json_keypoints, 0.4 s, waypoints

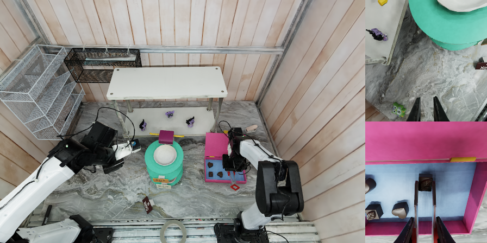R 263 -302 49, 4 -1 -100, -10 -100 0, 29. L 238 162 222, 41 -23 -88, -87 -39 -30, 15. Camera -118 -57 882, 63 -2 -78, -2 -100 1
{"right": {"points": [258.4, -301.1, 169.2, 265.1, -277.8, 49.2, 260.4, -326.4, 49.4]}, "left": {"points": [189.3, 189.2, 328.2, 222.9, 155.2, 216.8, 253.7, 169.1, 227.5]}}

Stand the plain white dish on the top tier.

{"right": {"points": [258.5, -301.1, 169.4, 264.8, -281.1, 49.3, 260.7, -323.2, 49.5]}, "left": {"points": [205.6, 223.6, 310.6, 248.6, 188.1, 203.0, 267.9, 217.0, 206.8]}}
